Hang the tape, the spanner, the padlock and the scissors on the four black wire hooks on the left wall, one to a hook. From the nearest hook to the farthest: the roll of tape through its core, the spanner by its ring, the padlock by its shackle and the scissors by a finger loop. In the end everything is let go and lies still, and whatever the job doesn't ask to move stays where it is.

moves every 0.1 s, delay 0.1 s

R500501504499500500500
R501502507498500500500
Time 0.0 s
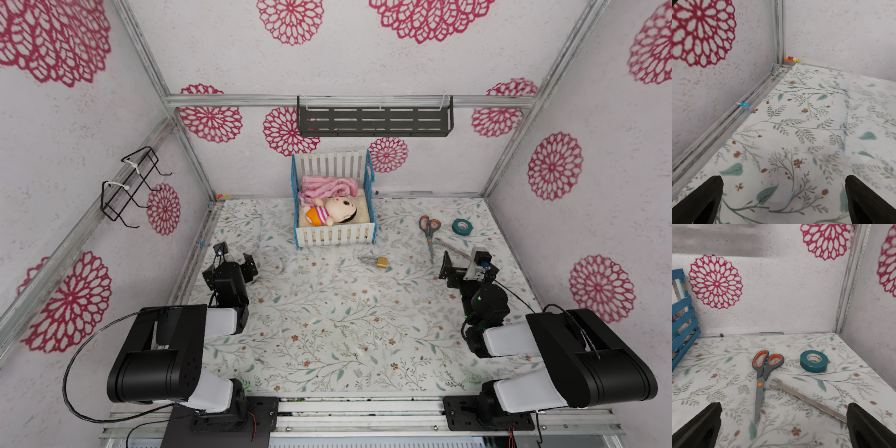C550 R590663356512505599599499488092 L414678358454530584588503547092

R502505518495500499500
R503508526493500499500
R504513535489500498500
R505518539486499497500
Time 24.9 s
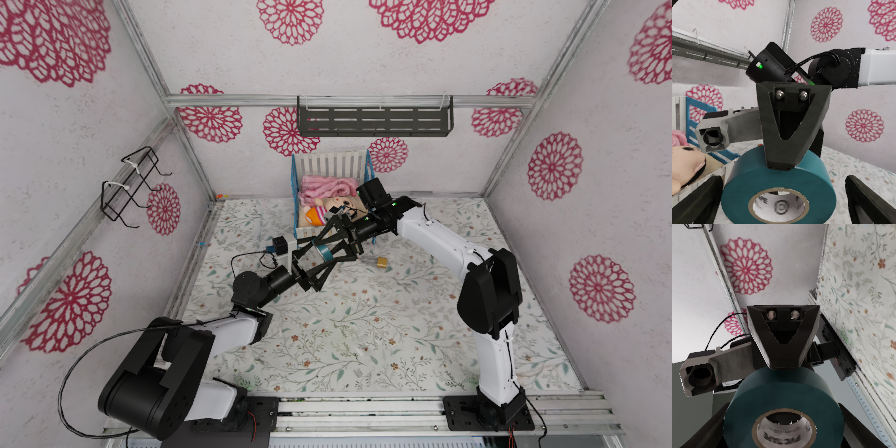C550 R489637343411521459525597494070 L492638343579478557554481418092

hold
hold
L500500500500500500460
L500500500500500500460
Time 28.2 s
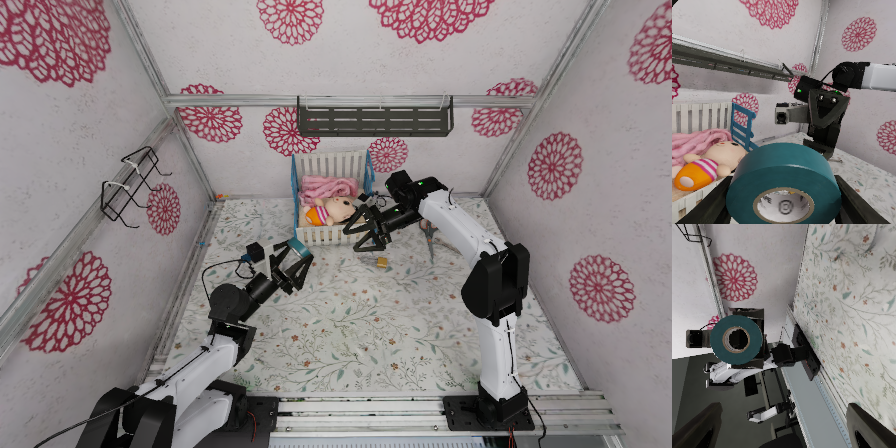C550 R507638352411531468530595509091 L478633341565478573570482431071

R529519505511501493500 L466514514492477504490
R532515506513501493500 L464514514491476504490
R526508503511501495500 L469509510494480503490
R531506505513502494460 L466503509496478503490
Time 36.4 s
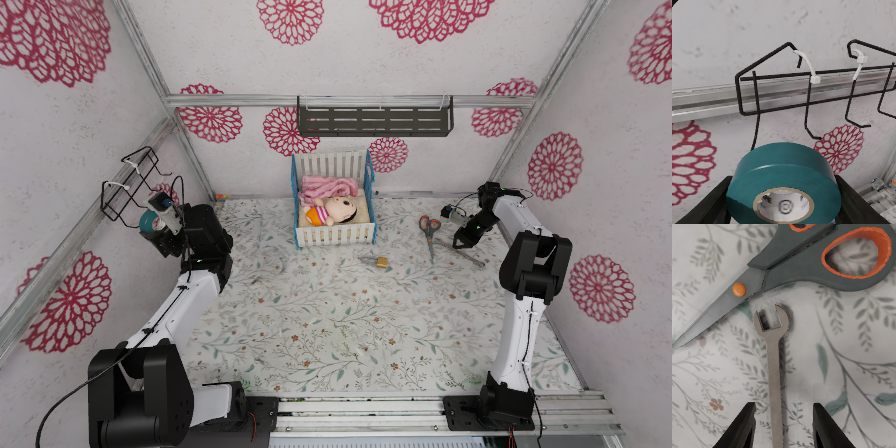C550 R603692387481597512566504575042 L389622350406498533533501594071

R499493501504499500500 L494494489501497500490
R499492501504498500500 L493494489501496500490
R499490503505498499500 L493493488501496500490
R499489503505498499500 L494493489501497500490
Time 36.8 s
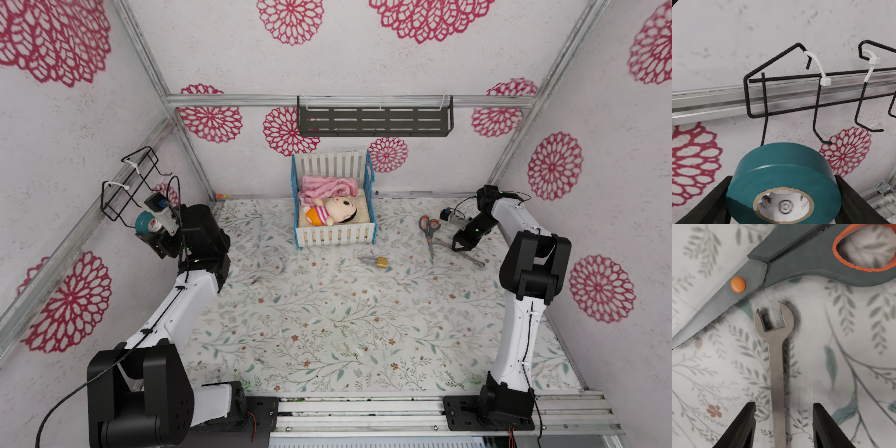C550 R603695386481597511566504575042 L387622349405498530530500595071

R499490502505498500500 L493494489501497500490
R499490502505498500500 L493494488501497500490
R499490502505498500500 L494495489500497500490
R499490503505498500500 L494495489500497500490
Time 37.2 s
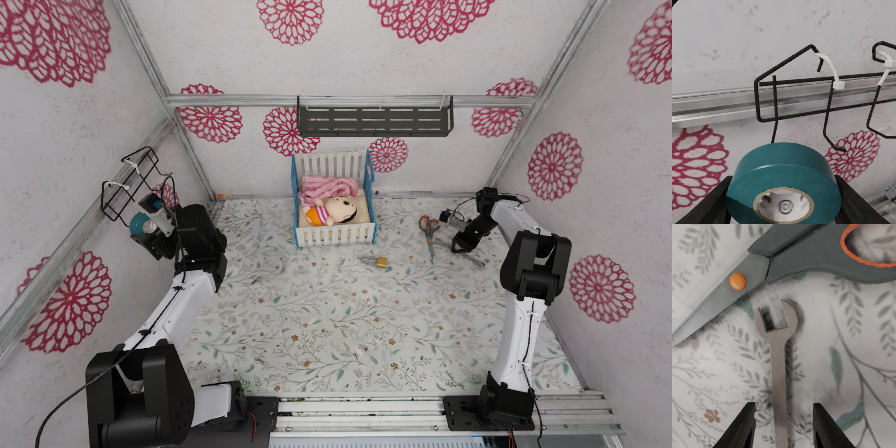C550 R602696385481597511566504575042 L385621347404498528528500596071

R499490503505498500500 L493495490500497500490
R498490503505498500500 L494495490501497500490
R498491502504498500500 L493495492
R498491502504498500500 L493496494
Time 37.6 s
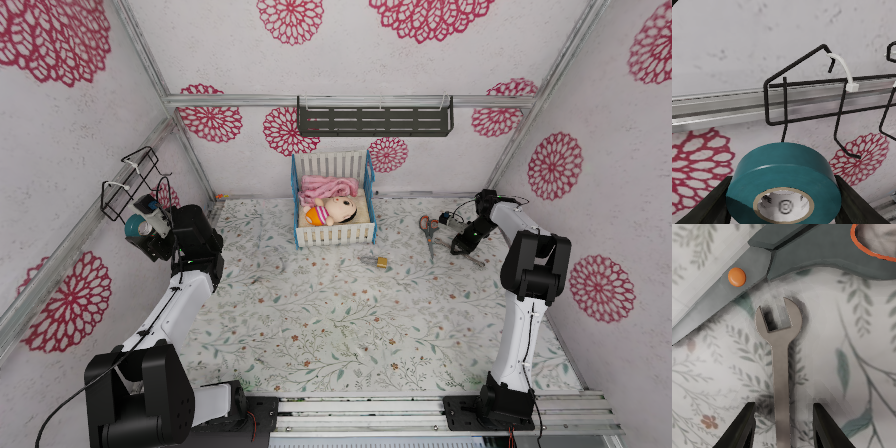C550 R602698384481597511565504576042 L383621346403498525525501597071

R499490503505498500500 L494496495
R499491502504498500500 L494497498
R498493502504498500500 L494498500
R498493502504498500500 L495498502
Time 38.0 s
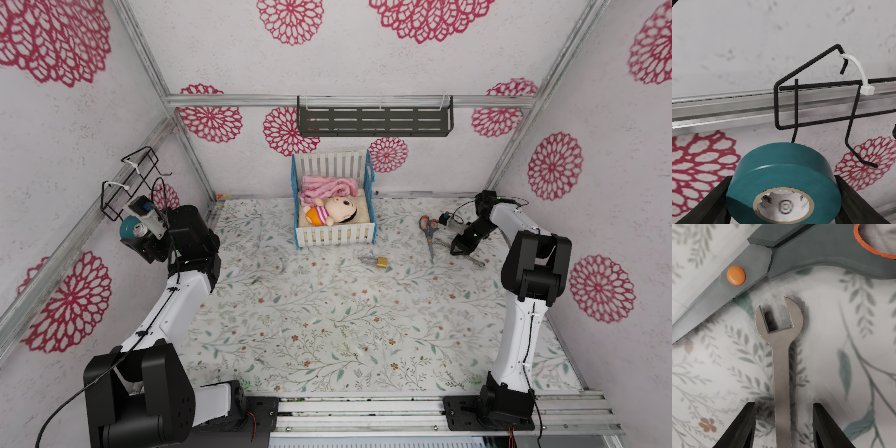C550 R602698384481597512565503576042 L381621344403498523523501597071

R499495501503498500500 L495500504
R499496501503498500500 L494501506
R499497501503498500500 L494502506
R499499501 L494501506
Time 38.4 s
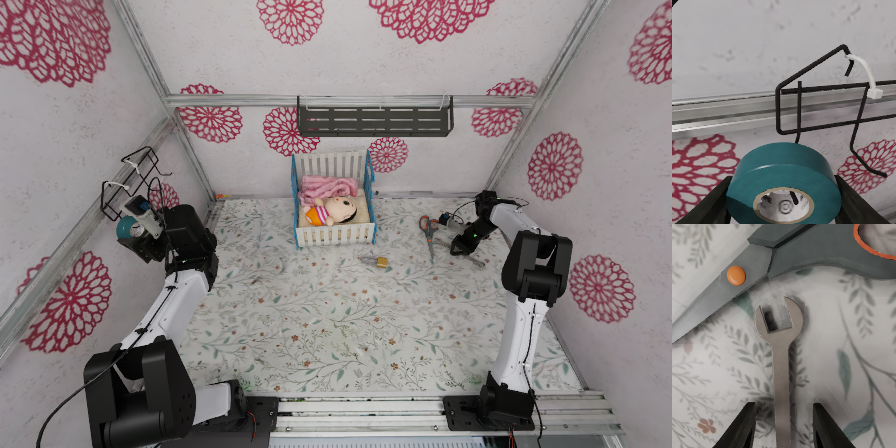C550 R602698384481597513565502576042 L379621345403498522522500597071

R499500501 L494501506
R499501501 L495501505
R499503500 L495502505
R498504500 L496504504
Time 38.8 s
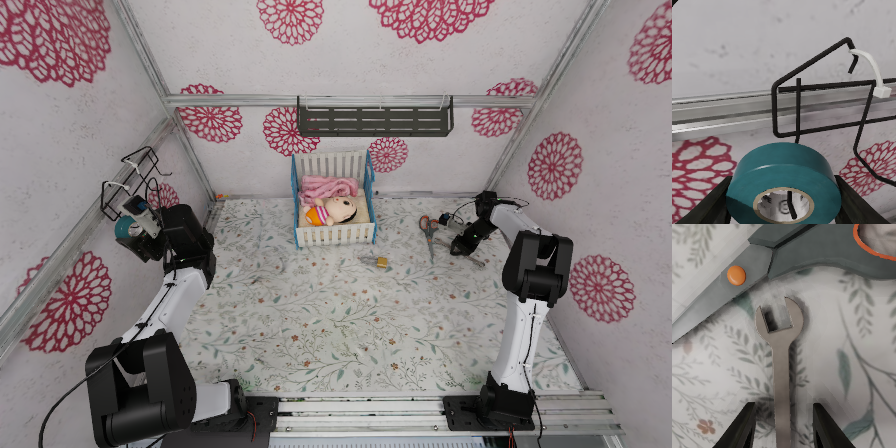C550 R602698384481597514565502576042 L377622346403499522522500597071

R498505500 L496504504
R498507500 L497504503
R499509500 L497505503
R498510499 L498505503
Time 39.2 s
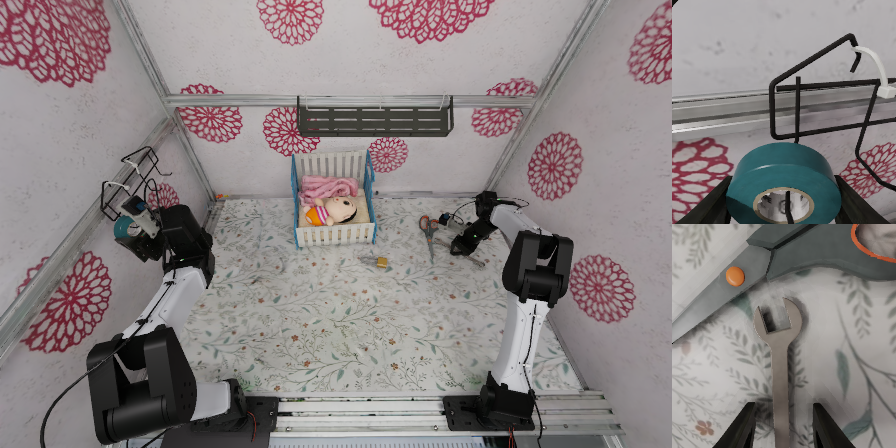C550 R602699385481597515565501576042 L376623346403498523523500597071

R498512499 L499505502
R498512498 L500504502
R498513498 L500504501
R498513498 L500504501
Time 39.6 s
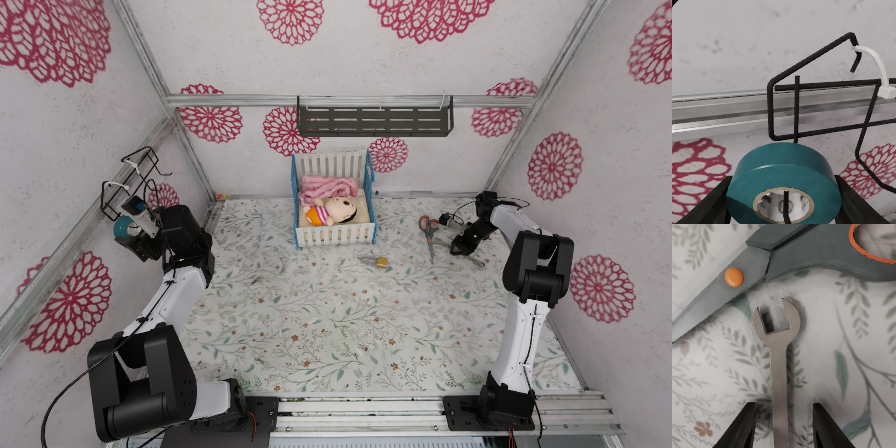C550 R602699385481597516565500576042 L375623347403498523523499597071

R498513498 L500504501
R498513498 L500505501
R500500500500500500500 L500500500500500500490
hold
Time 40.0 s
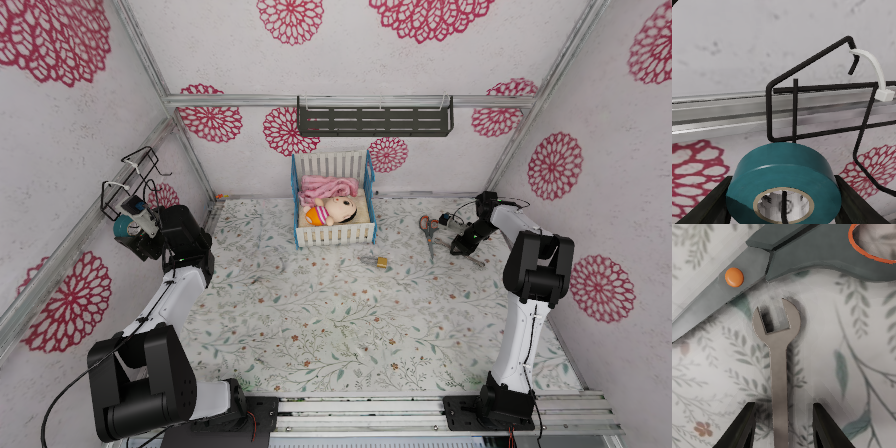C550 R602699385481597516565500576042 L375623347403498524524498597071

hold
hold
R500500501500500500460 L500500500500500500514
R500500501500500500460 L500500500500500500514
R500500501501500500482 L500500500500500500513
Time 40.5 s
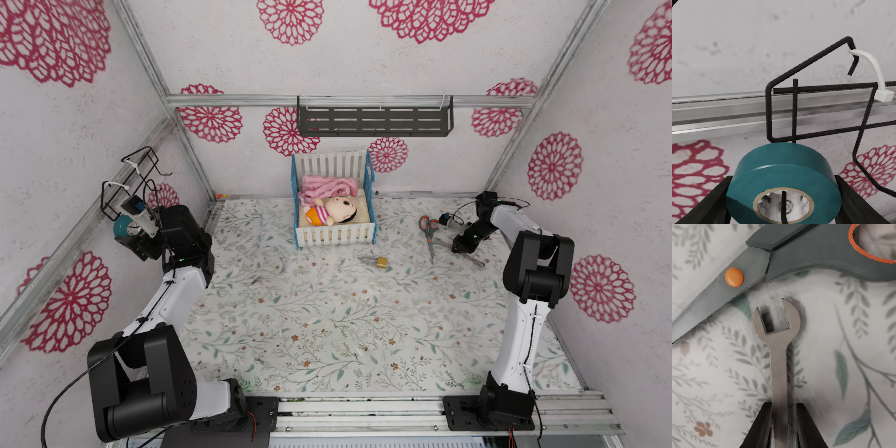C550 R602699385481597516565500576014 L375623347403497524524498597077

R500500501501500500491
R500500501500500500490
R500500500500500500490
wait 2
L503501499
L506501498
R500499500 L514501496
R500497500 L522502493499501500500
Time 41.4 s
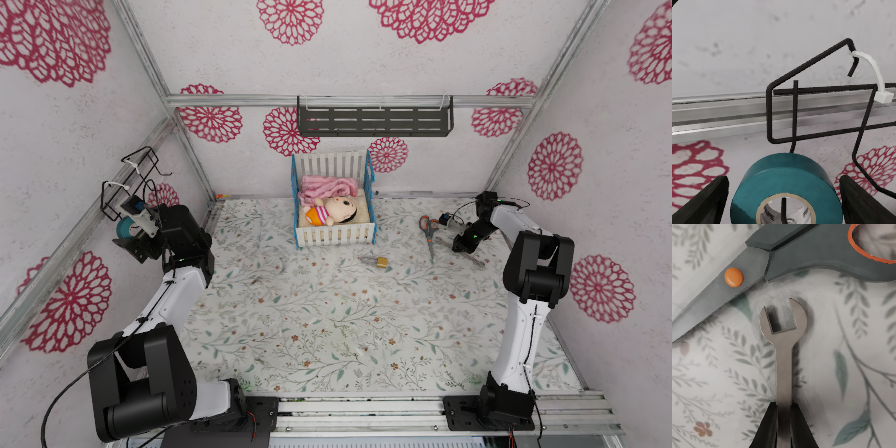C550 R602698385481597516565500576010 L375623347403497524524498597084

R500493499 L532502491499503502500
R500489500 L536499487499504503500
R499482500 L538497486499507506500
R498475499 L539496486499509507500
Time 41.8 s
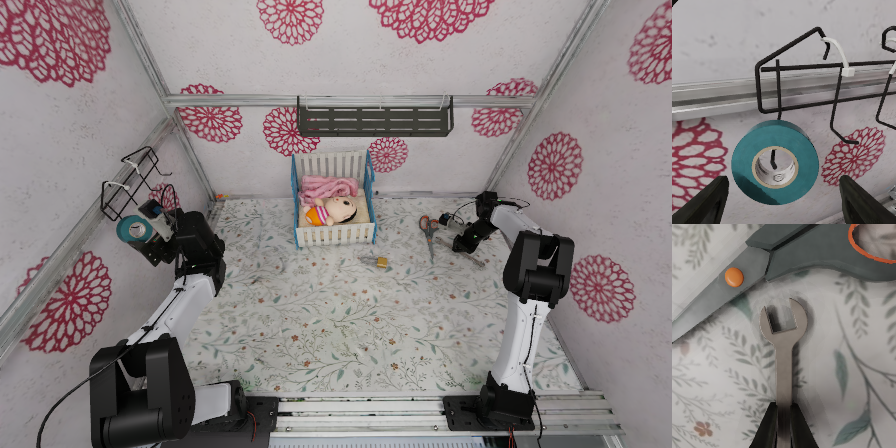C550 R602698385481597516565500576010 L385625346405497530530501595084

R494468499500501502490 L538496488499513510500
R489463497500502503490 L536495490499516511500
R480458495500503505490 L534495492499518513500
R471455492499503507490 L536493496499520514500
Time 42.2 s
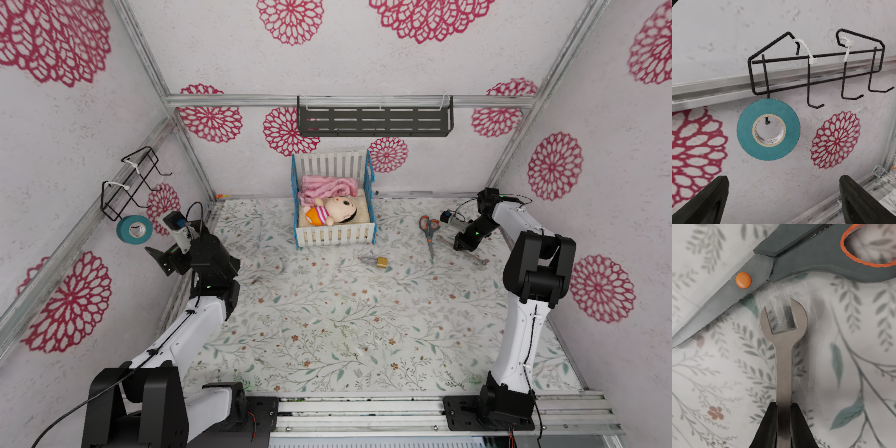C550 R602695384481597514566502575010 L395627343409491540540507591084

R461452490499504510490 L537492498499522515500
R455451490499505512490 L538493499499522515500
R465460491500505511490 L528492499501517511500
R463463490499505512490 L528492500501516511477
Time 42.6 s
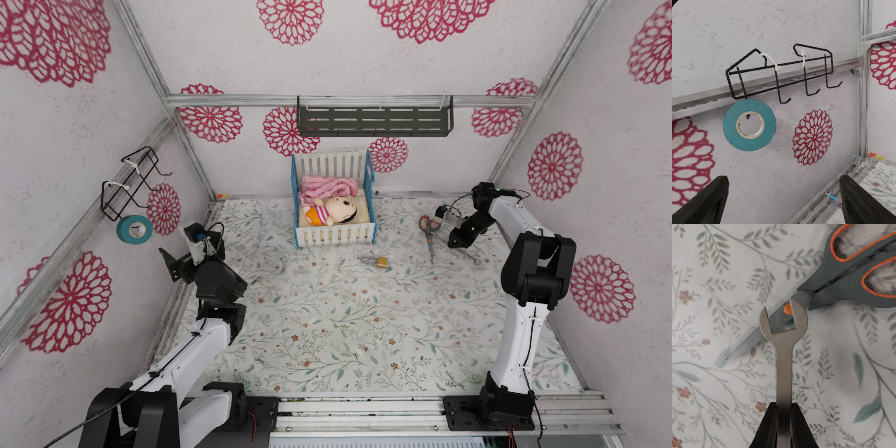C550 R593687381475596511568509573010 L405628342422482559557518580084

R461466489498506512490 L529494500500517512477
R463469489498506512490 L528496499500516511487
R457467487497505513490 L529496498500517511500
R455466485495506514490 L531496498501518512500
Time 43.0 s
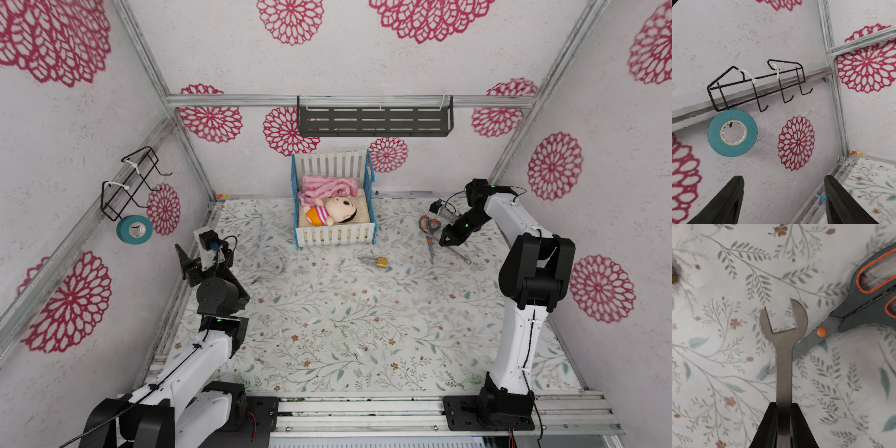C550 R584681380467594510570517569010 L412628342433476570565525571061

R461469486496505513490 L529498498501516511500
R458468485495505513490 L530498499501516512500
R456466484495506514490 L532497499501517512500
R461467485495505513490 L529497497501516511500
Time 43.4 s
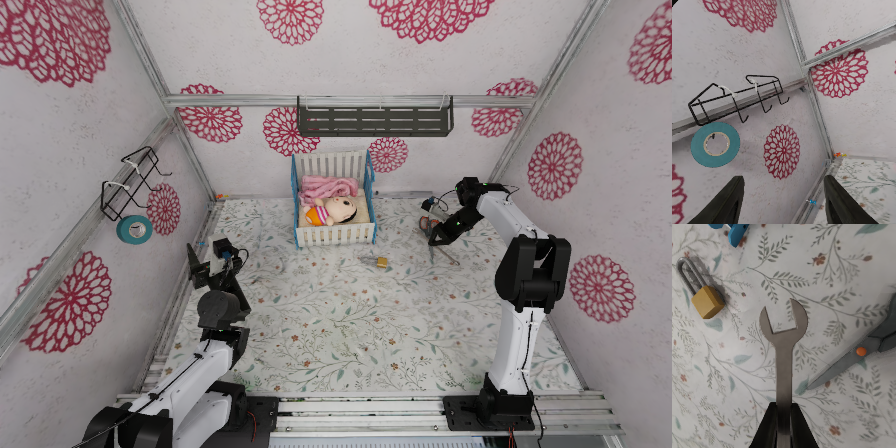C550 R573677377459591506571528565010 L418628342447471579572534561061

R458466484494505514490 L530496496502516511500
R457466483493505515490 L531497496502517512500
R461467486494505513490 L529499497501516511500
R458464485494505514490 L530499496501516512500
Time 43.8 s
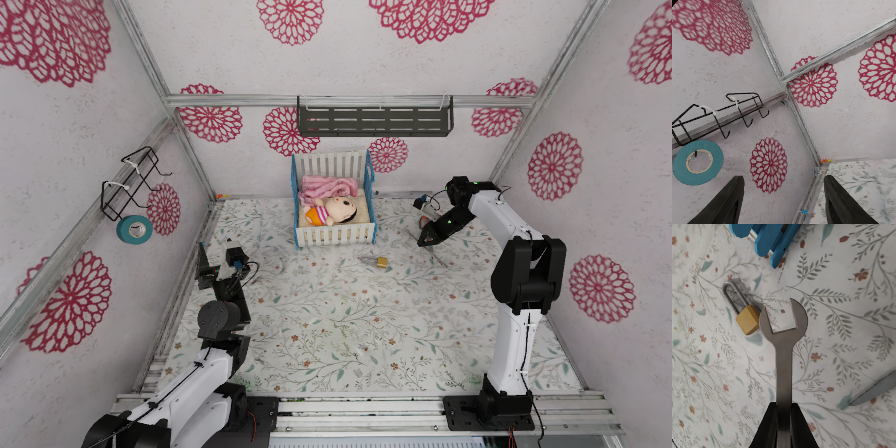C550 R563673374451587501570539559010 L425629341462467586576542550061

R456460485494505515490 L532498495502517513500
R461461487495504514490 L529499496502516511500
R459460486495504514490 L530499496502517512500
R457459486494504515490 L532499495503517512500
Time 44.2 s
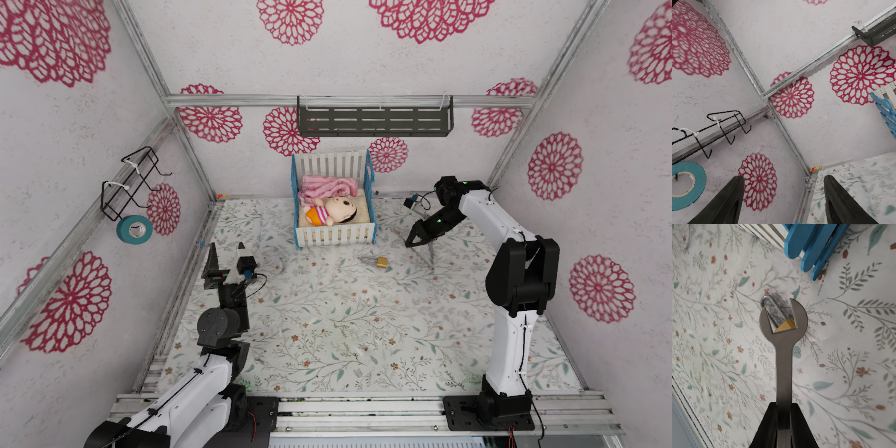C550 R552669370443582497568550553010 L432630341478464591576551539061

R461461487495504514490 L529498494503515511500
R458459486494503515490 L530499493503516512500
R457458486493503515490 L531500493503517513500
R462459488494503514490 L528500493503515511500
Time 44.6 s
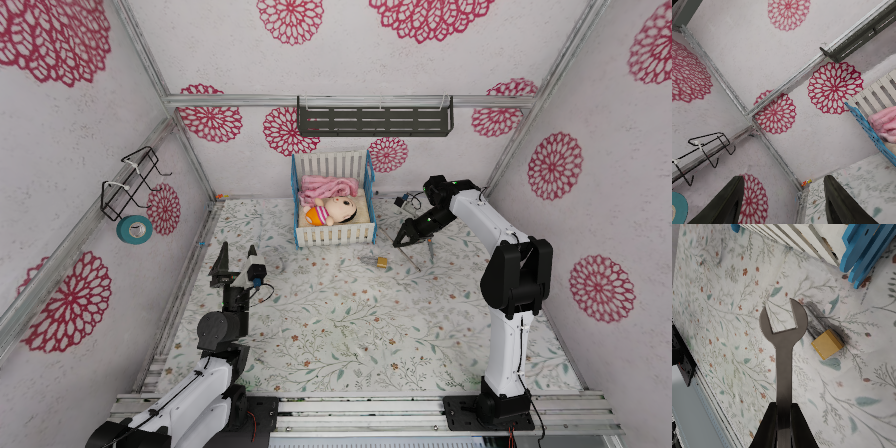C550 R542665367435576492565560546010 L440630341495462592575560528061

R459459486492503514490 L529500493504516511500
R458461484490503515490 L530500493504516512500
R462463486491502514490 L526501493503514511500
R460463485491502514490 L526501492504514512500
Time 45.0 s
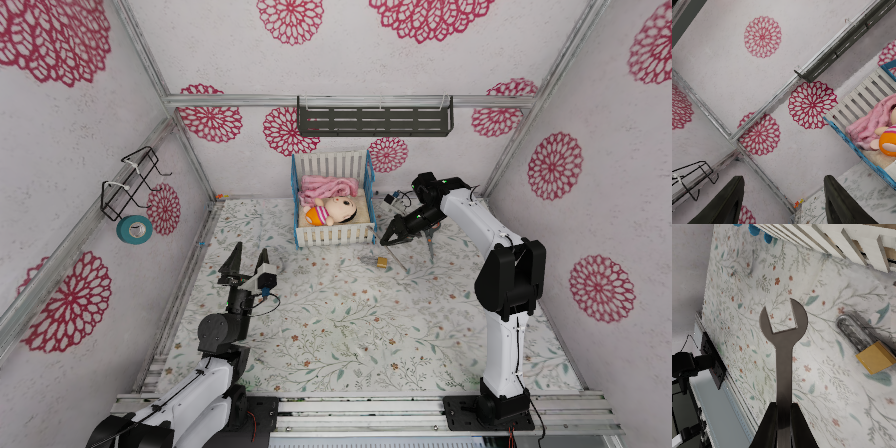C550 R531659364429569488561569539010 L448630341513461591571568518061

R458463486490502515490 L527501492504515512500
R463467487491501513490 L524503493503513511500
R460466487490501514490 L526503492504514512500
R458465488489501514490 L528502491505515512500
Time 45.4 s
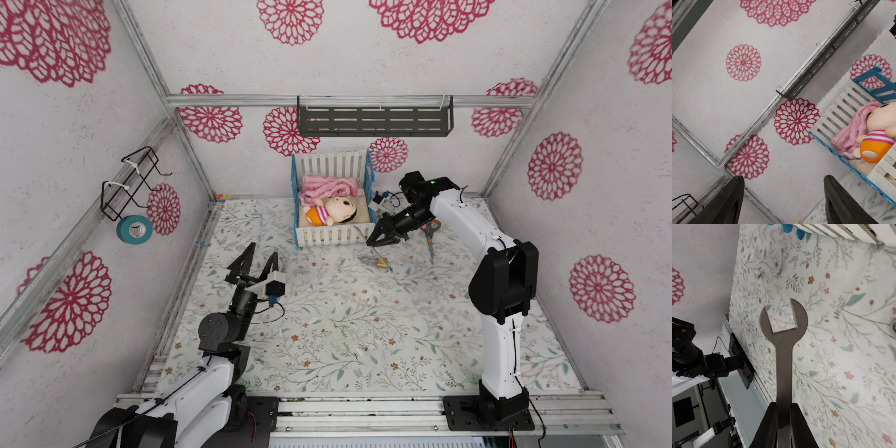C550 R520653360423561483555578530010 L455631340530462588565575511061

R462470490490501513490 L524502492504514511500
R460471489489500513490 L526500492505514511500
R458473489487500513490 L527497492506515512500
R463476491488499512490 L525497493506514510500
